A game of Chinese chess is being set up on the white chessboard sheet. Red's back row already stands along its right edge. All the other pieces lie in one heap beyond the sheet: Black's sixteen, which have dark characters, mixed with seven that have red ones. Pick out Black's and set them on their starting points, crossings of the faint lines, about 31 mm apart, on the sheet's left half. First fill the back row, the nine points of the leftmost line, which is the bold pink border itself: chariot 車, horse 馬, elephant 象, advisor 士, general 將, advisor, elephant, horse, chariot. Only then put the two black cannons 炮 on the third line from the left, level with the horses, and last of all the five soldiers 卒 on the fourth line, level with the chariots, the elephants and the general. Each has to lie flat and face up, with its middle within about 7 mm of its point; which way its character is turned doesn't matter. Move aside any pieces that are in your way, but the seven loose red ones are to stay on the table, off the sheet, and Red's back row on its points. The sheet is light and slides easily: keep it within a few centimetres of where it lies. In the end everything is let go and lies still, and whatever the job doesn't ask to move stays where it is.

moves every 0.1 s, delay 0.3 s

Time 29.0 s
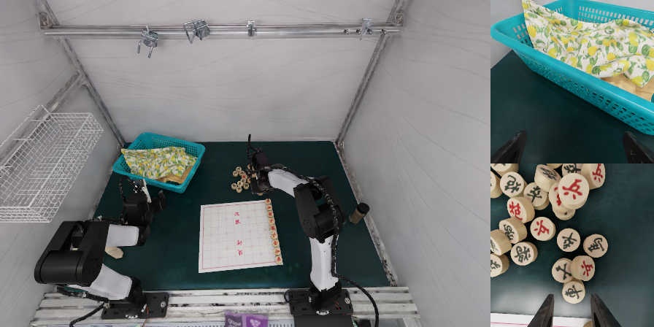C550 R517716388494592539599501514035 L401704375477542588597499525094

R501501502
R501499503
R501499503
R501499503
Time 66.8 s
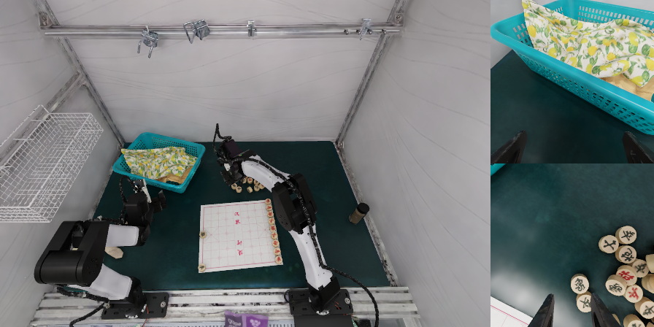C550 R485707396476590537585500553035 L401704375477542588597499525094

R506512506
R506509506
R504505506
R503502506
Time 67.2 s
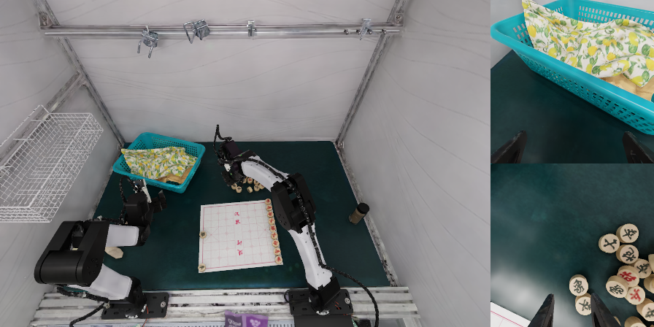C550 R485709396477591536585500553035 L401704375477542588597499525094

R503502506
R503502506
R503502506
R503502505
R502500504
R500499503
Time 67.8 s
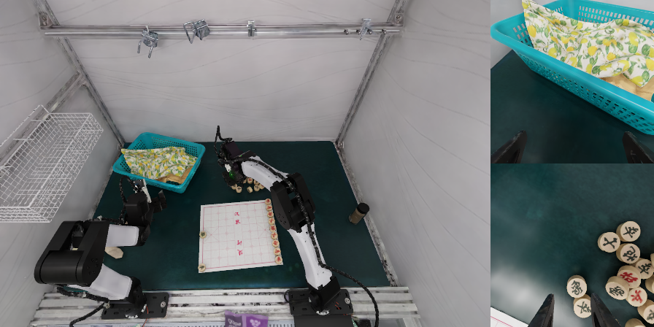C550 R486711397478591535585500552035 L401704375477542588597499525094

hold
hold
hold
hold
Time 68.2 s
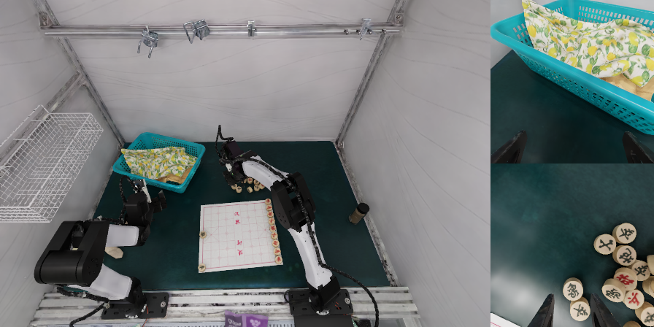C550 R486711398478591536586500552035 L401704375477542588597499525094

hold
R501507498499501498500
R501513498498501498500
R502519497496500497500
R501521496496500497500
R501519496496500498500
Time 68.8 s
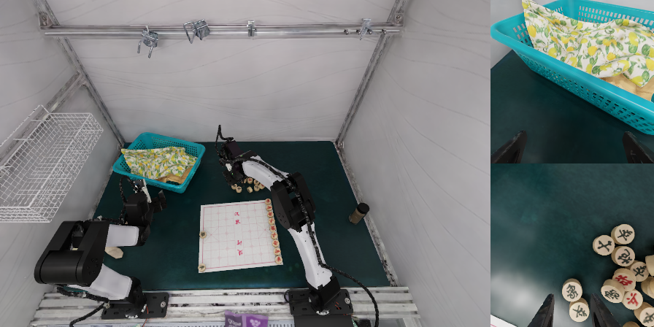C550 R487712398479591537586499551035 L401704375477542588597499525094

R501515497497500498500
R500510497
R500509498498499499500
R500505498
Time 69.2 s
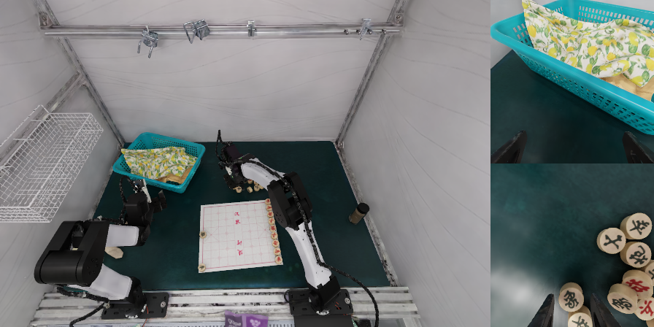C550 R487718397481592533586499551035 L401704375477542588597499525094

R500503498
R500501498
R500501499
hold
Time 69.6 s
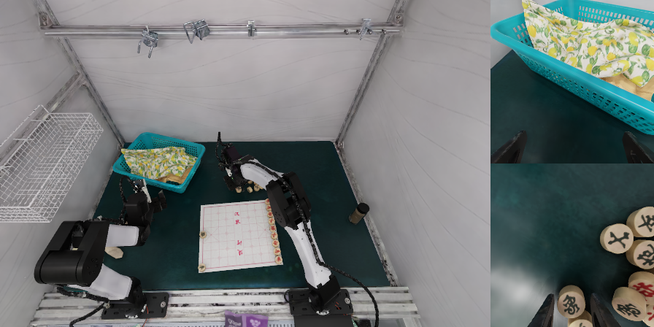C550 R488720397482593532586499551035 L401704375477542588597499525094

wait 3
R500501499499500500485
R500500499499500500485
R500500499500500500492
R500500499500500499495
R500500499500500500495
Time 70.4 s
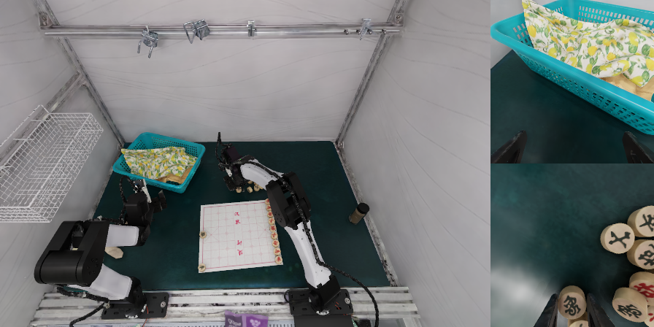C550 R488721397482593532586499551026 L401704375477542588597499525094

R500500499500500500495
R498490501501500501505
R498481503503500502500
R496466504506500503500
R495451506509500505500
R493445504509500506500
R492440500509500506500
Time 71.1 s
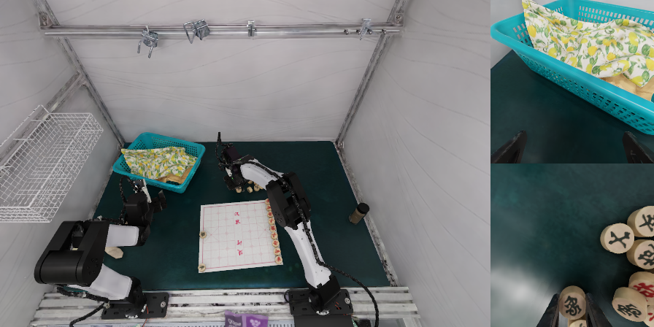C550 R488720397482593532586499551025 L401704375477542588597499525094

R487448486507500505500
R484458473505500504500
R481469461503500503500
R479476455502501503500
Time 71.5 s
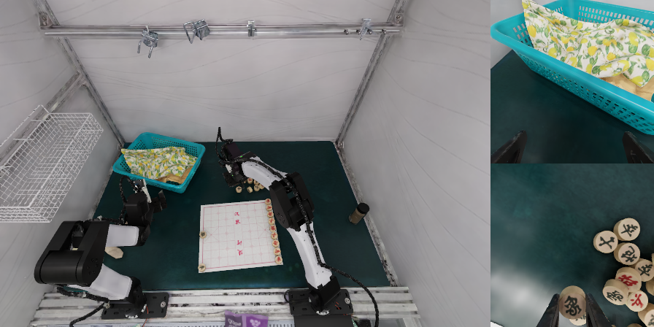C550 R487712398480591536586499551025 L401704375477542588597499525094

R481478459502502503500
R482478463503503504500
R482477465504504504500
R482478464505504505500
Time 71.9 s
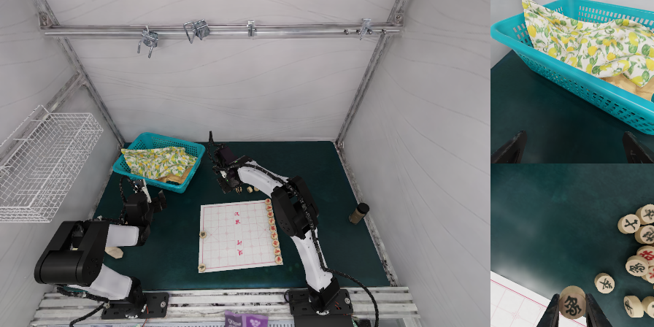C550 R481708383479592533584500554025 L401704375477542588597499525094

R487479477505504505500
R487480477505504505500
R486481474505504505500
R485483466504504504500
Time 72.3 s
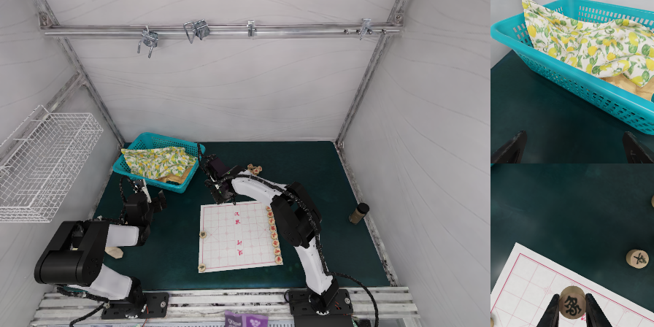C550 R476707371479592532584501554025 L401704375477542588597499525094

R486482474504503504500
R485482475504503505500
R487485473504504505500
R487486466504504504500
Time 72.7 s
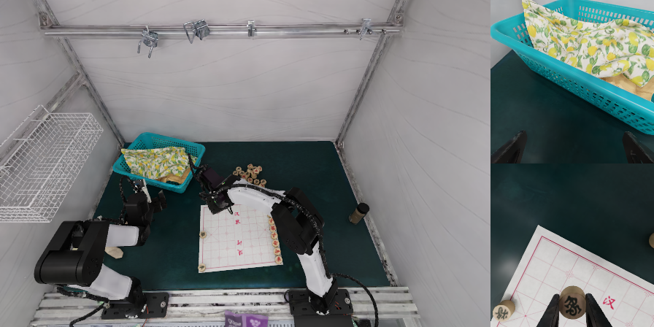C550 R471707359478592531584501554025 L401704375477542588597499525094

R488485474504504505500
R487485474504504505500
R487487473504504505500
R487489467503504505500
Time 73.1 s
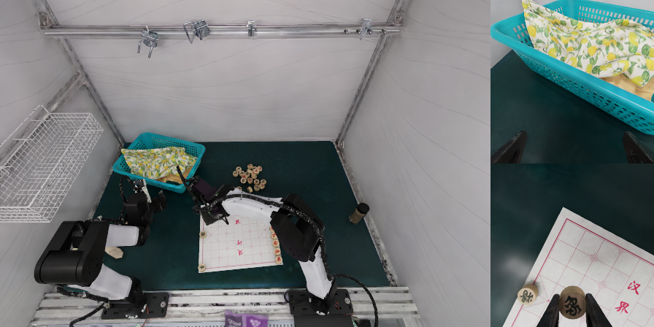C550 R468708351478593531584501554025 L401704375477542588597499525094

R488488475503503505500
R488489474503504505500
R489490475504505505500
R490492474504505505500
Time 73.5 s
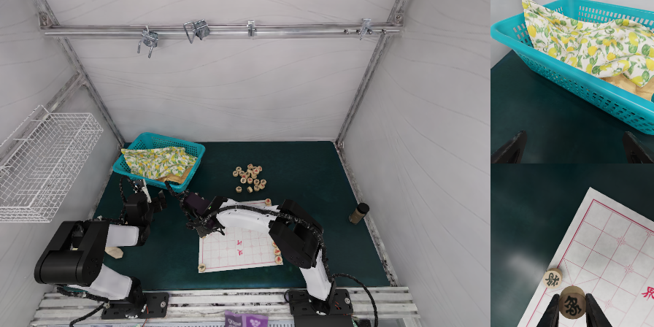C550 R464709340478593530584502554025 L401704375477542588597499525094

R491491478503504505500
R492491484503504505500
R494492489504504505500
R495494490504504505500
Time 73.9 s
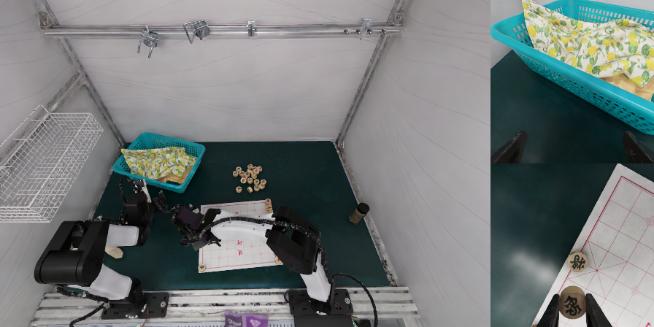C550 R460711331478593530584502554025 L401704375477542588597499525094

R496495490503503504500
R496493493503503504500
R498494498503503503500
R499497500503503502500
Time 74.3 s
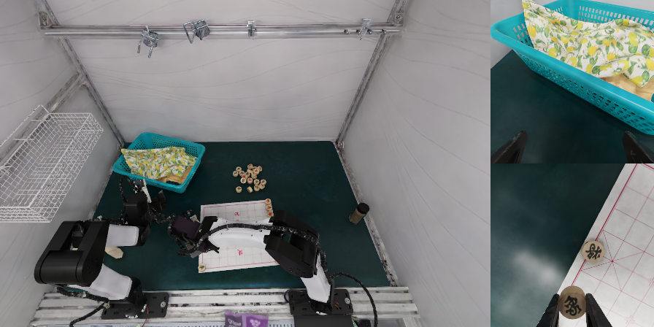C550 R459712326477593530585503553025 L401704375477542588597499525094

R501500500503502501500
R501503499503502501500
R502506499502502500500
R501504499502502500500
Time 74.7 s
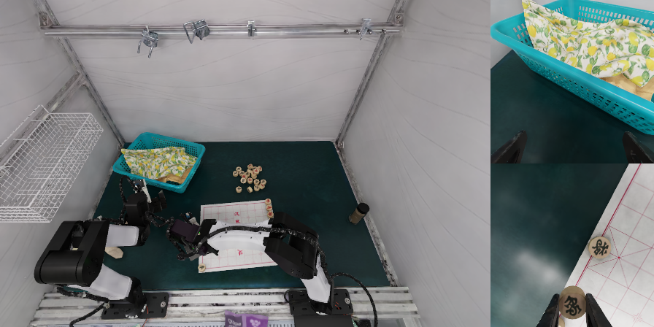C550 R458712324477592530585504552025 L401704375477542588597499525094

R500502500503502500500
R500502500503502500500
R500501500503502500500
hold
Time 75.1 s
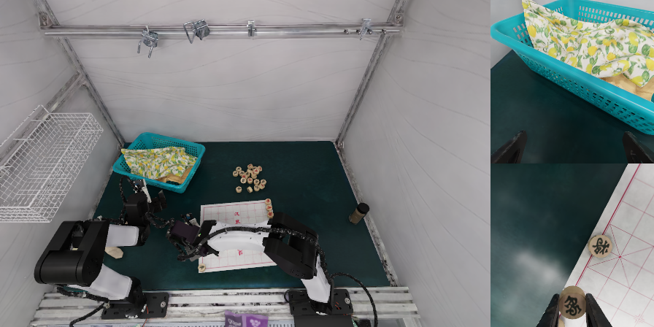C550 R458713324477592530585504552025 L401704375477542588597499525094

hold
hold
hold
hold
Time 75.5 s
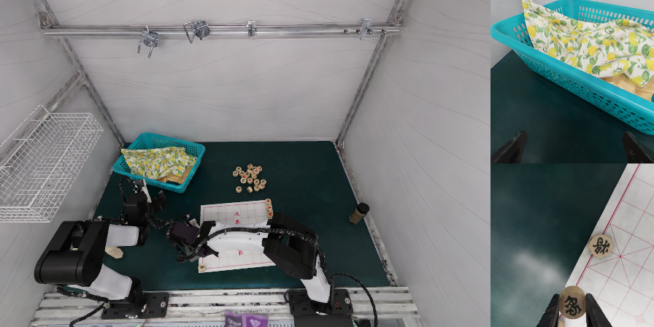C550 R458713324477592531585503552025 L401704375477542588597499525094

hold
hold
hold
hold
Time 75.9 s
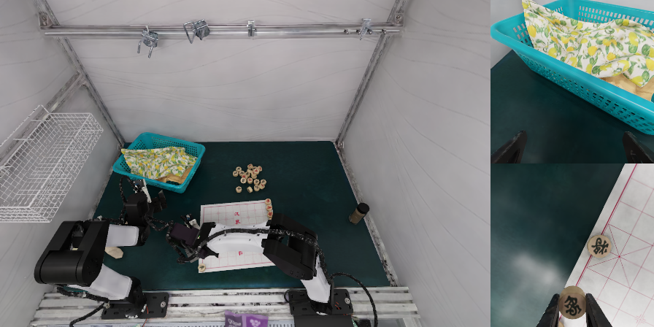C550 R458714324478592533586503551025 L401704375477542588597499525094

R501505500499500499500
R503511501499500498500
R504516501498500497500
R505519500498500496500
R503515500498500496500
R502510500499500497500
R501505501
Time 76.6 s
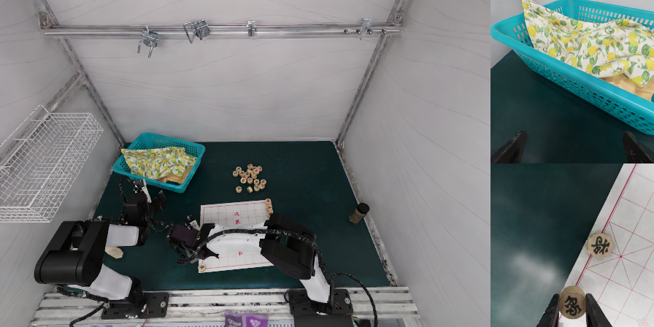C550 R459717324480592533586501551025 L401704375477542588597499525094

R500501502
R500500502
hold
hold
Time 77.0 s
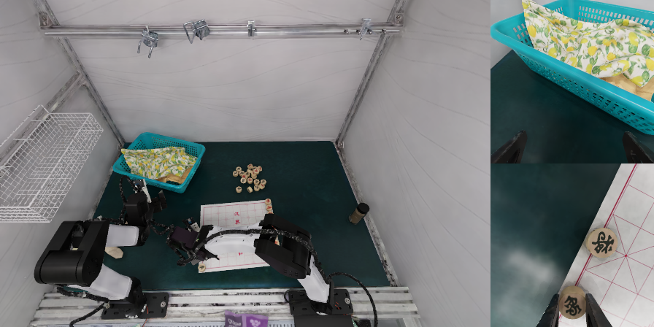C550 R460720324482593532586499551025 L401704375477542588597499525094

hold
R499499501500500500516
R499499500500500500516
R499499500500499500511
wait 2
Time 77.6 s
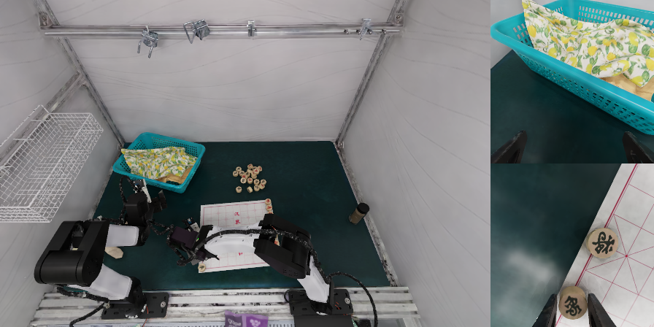C550 R460720324483593532586499551034 L401704375477542588597499525094

hold
R498489500500500503500
R496480501501500505500
R494466502502500508494
R492452504503500511494
R495448514504502510500
R499452523504505508500
R508465535505509505500
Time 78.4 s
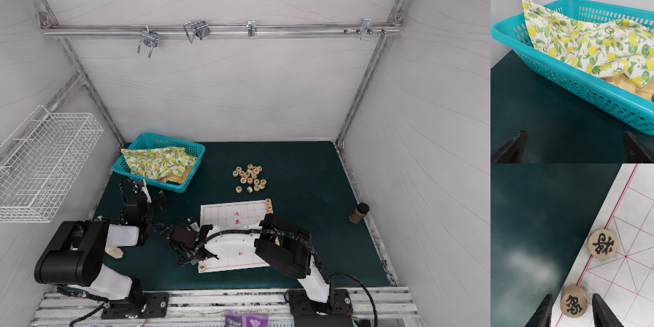C550 R459718324481593532586500551036 L401704375477542588597499525094

R516476540505511502500
R518479541505511502500
R516478543506512502500
R514478544507512503500
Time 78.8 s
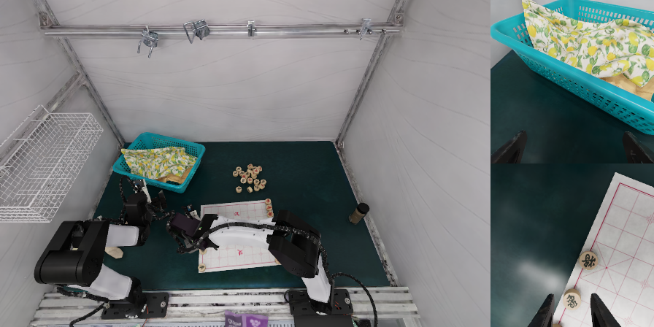C550 R458707331476590537589505546035 L401704375477542588597499525094

R515481545507512503500
R512488532505509502500
R512492532505509501500
R511494535505510501500
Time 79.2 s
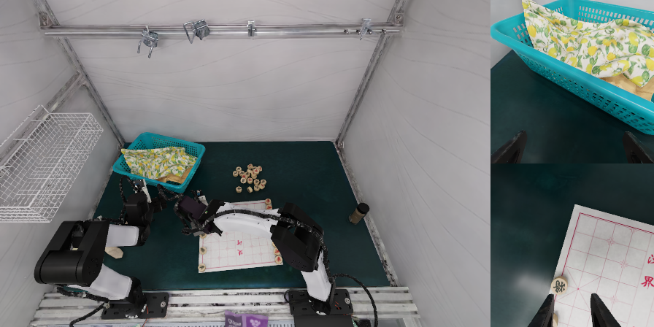C550 R463703345481588544594504534035 L401704375477542588597499525094

R512495542505511501500
R512497535504510501500
R513498535505510501500
R512498535505510501500
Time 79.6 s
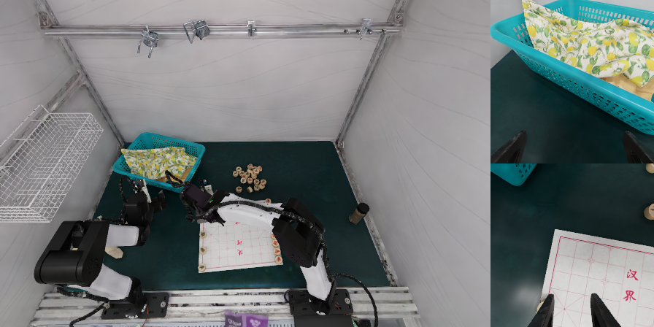C550 R467701355484586549597503526035 L401704375477542588597499525094

R512497542506512502500
R510496535506510502500
R512496537506511503500
R511497538506511503500
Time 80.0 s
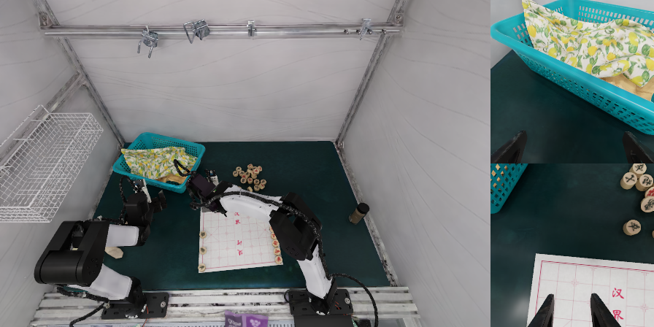C550 R472701368491584553599502515035 L401704375477542588597499525094

R511497545507513503500
R510497537507511503500
R511498537507511503500
R511499538507511503500
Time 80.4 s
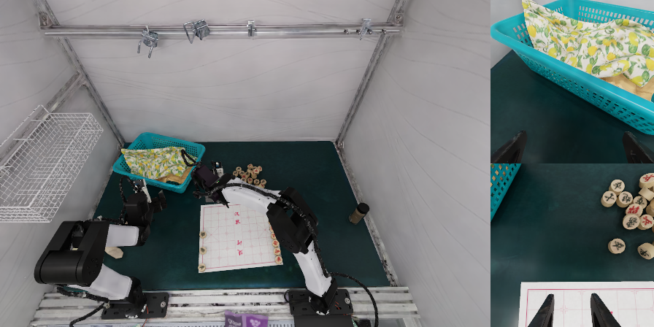C550 R475701377495583556600501506035 L401704375477542588597499525094

R511499545508513503500
R511499537507511503500
R513500536507512503500
R512501536507511503500
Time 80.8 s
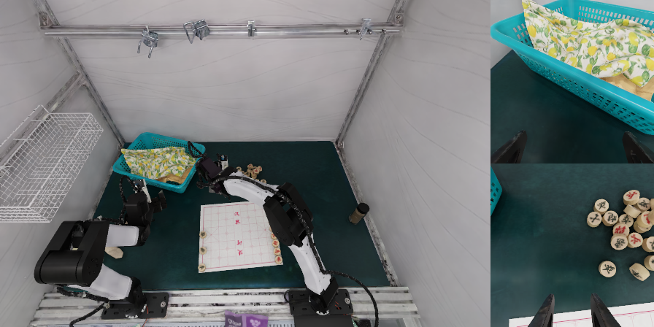C550 R479702388501580560600502496035 L401704375477542588597499525094

R511501539507512503500
R511501532506510502500
R511502526505509502500
R509503520504507501500
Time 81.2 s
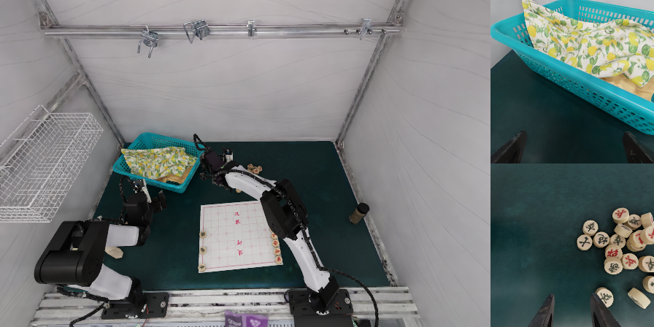C550 R483704399506577563599503486035 L401704375477542588597499525094

R508504519504506501500
R508504517503506501500
R507502513503505501500
R505502510503504501500
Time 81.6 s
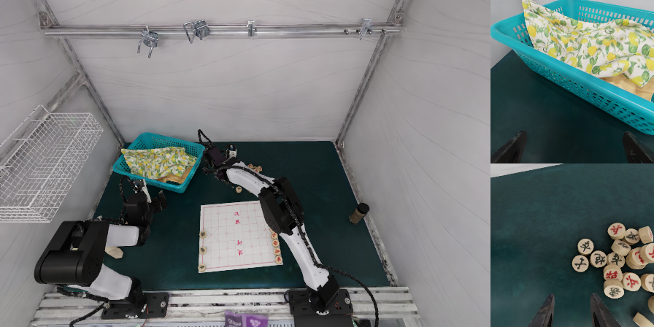C550 R485706407510575565598505479035 L401704375477542588597499525094

R505503507502503500500
R504506506
R504508506
R504508507501502500500
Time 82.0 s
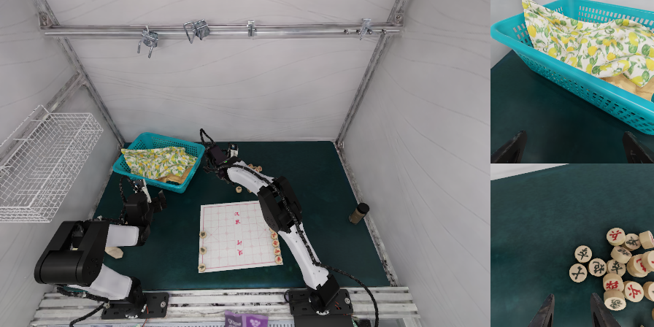C550 R487708409512575565597504477035 L401704375477542588597499525094

R504505507
R504503506
R503499506502502501500
R502497506503502501500
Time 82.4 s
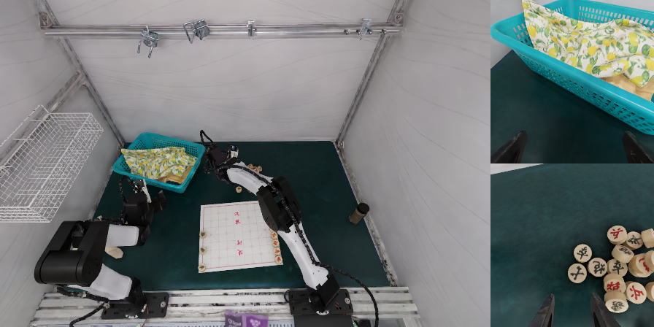C550 R487710409513576564597503477035 L401704375477542588597499525094

R501497506503502501500
R502497506503502501500
R501497505503502501500
R501498504
R500499503
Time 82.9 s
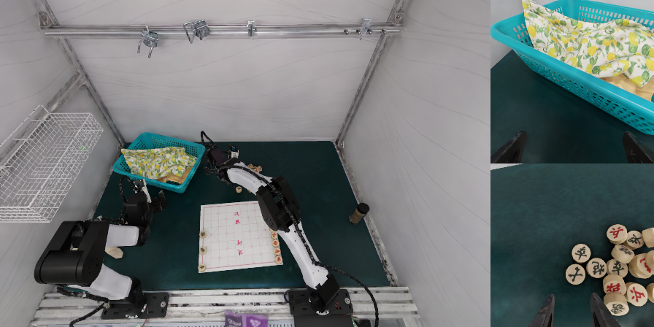C550 R487711410513576564597503477035 L401704375477542588597499525094

hold
hold
hold
hold
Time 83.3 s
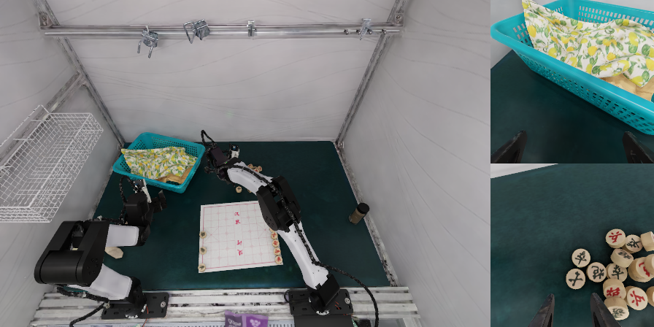C550 R488710411514574565597504475035 L401704375477542588597499525094

hold
R500506499499500500500
R501513499498500499500
R501519498497500498500
R502523497496499498500
R502520497496499498500
R502517497497499498500
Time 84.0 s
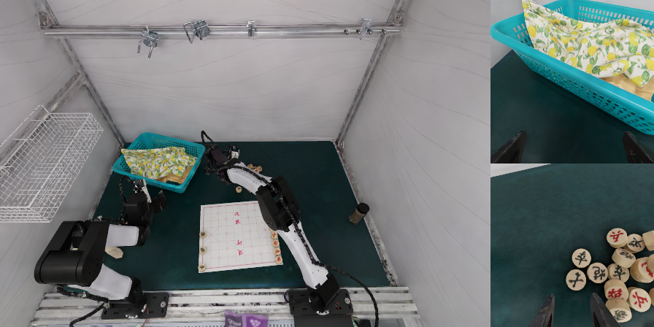C550 R488712411514575565597504475035 L401704375477542588597499525094

R502514497497499499500
R501512497497499499500
R501509496497499499500
R501507496
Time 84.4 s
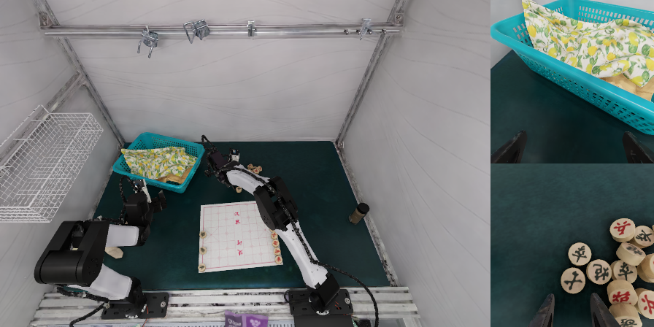C550 R488718411516576563597501474035 L401704375477542588597499525094

R500505497
R500504497
R501504500
R502503504
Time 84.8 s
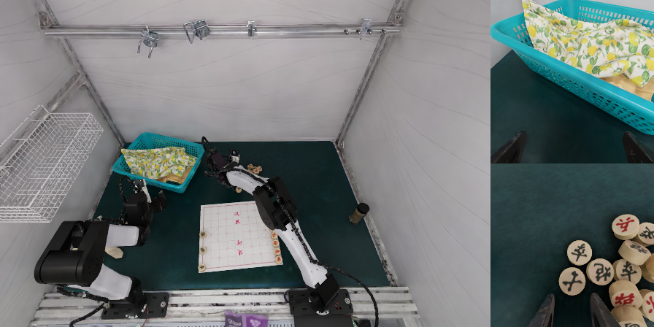C550 R489719411516576562597500474035 L401704375477542588597499525094

R503502507
R503502507
R502503503497498499500
R501504501497498499500
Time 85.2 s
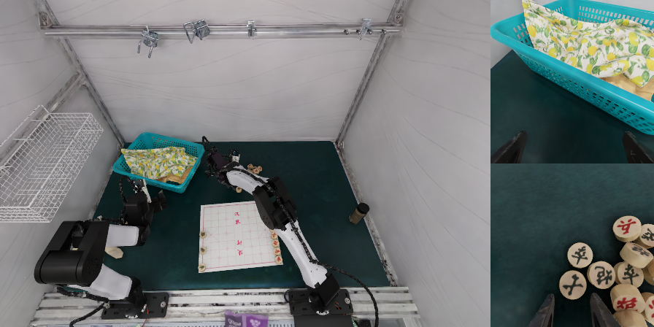C550 R489720413516576563596501473035 L401704375477542588597499525094

R501505501496497499500
R501504501497497499500
R501503499497498499500
R500501497497498499500
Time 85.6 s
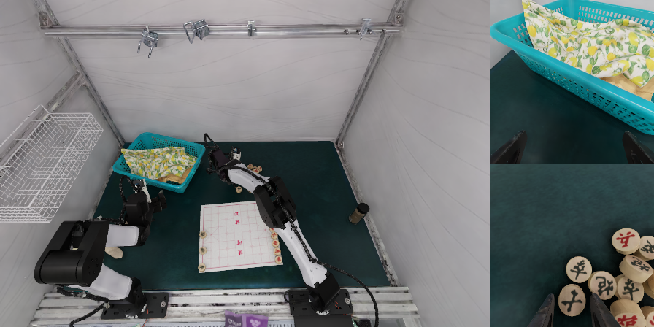C550 R490719415517576563596501473035 L401704375477542588597499525094

R499501496497498499500
R498501496497497499500
R499503496497497499500
R499503495497498499500
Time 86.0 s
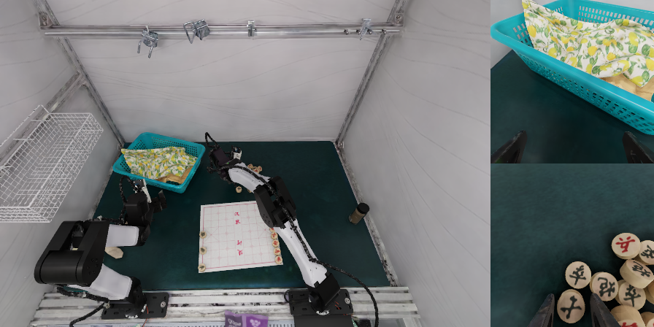C550 R490719416517576563596501473035 L401704375477542588597499525094

R499503496497498499500
R499503496497498499500
R498503496497498499500
R498502497
R499502498
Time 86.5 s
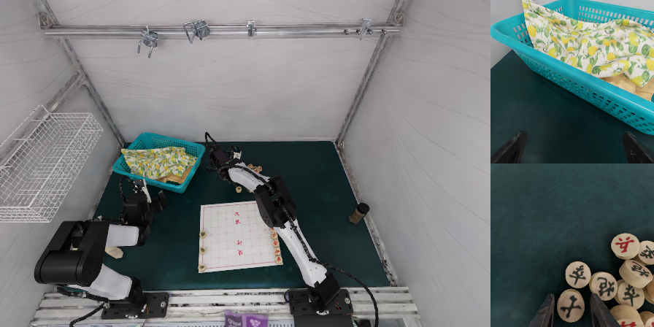C550 R490719416517576563596501473035 L401704375477542588597499525094

R499501498
hold
hold
hold
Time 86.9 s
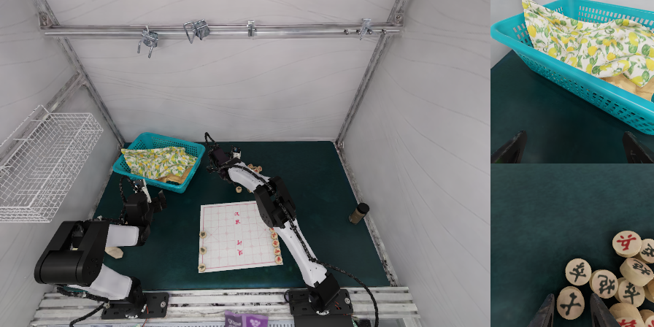C550 R490720415517577561597499474035 L401704375477542588597499525094

R500500500500500500485
R500500500500500500485
R500500500500500500492
R500500500500500500495
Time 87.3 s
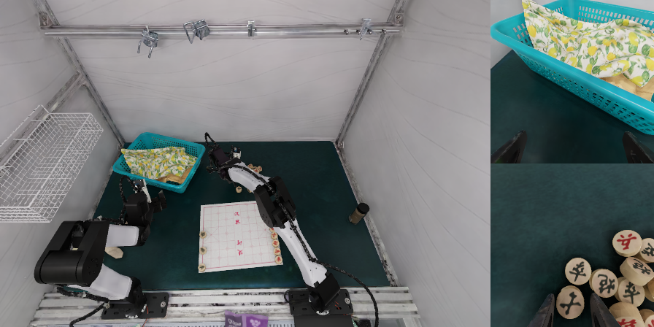C550 R490720415517577561597499475031 L401704375477542588597499525094

R500500500500500500495
R500500500500500500495
R499490502502500502505
R498479503503500503500
R496464505506500505500
R495448506508500506500
R492442501509500507500
R490438497509500507500
R486445484507499506500
